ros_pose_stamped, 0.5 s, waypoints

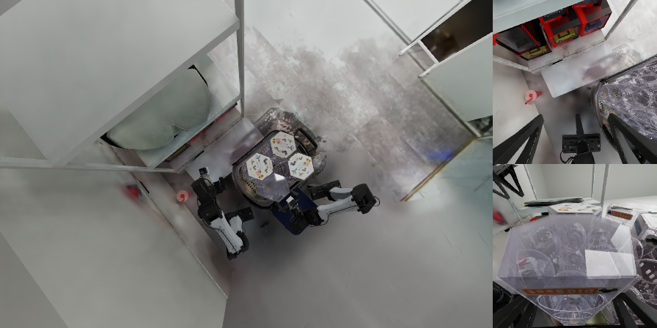R 91 14 385, 88 41 -23, 40 -91 -9, 93. L 275 349 492, 45 -2 -89, 0 -100 2, 94. Camera 257 165 1449, 5 -1 -100, -29 -96 0
right_pose: {position: {x: 0.0912, y: 0.0137, z: 0.3852}, orientation: {x: -0.773, y: -0.132, z: -0.599, w: 0.162}}
right_gripper: {position: 0.0935}
left_pose: {position: {x: 0.2746, y: 0.3493, z: 0.4923}, orientation: {x: 0.973, y: 0.001, z: 0.231, w: 0.010}}
left_gripper: {position: 0.0941}

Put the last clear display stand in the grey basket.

right_pose: {position: {x: 0.0792, y: 0.0055, z: 0.3858}, orientation: {x: -0.776, y: -0.132, z: -0.595, w: 0.161}}
right_gripper: {position: 0.0946}
left_gripper: {position: 0.0943}
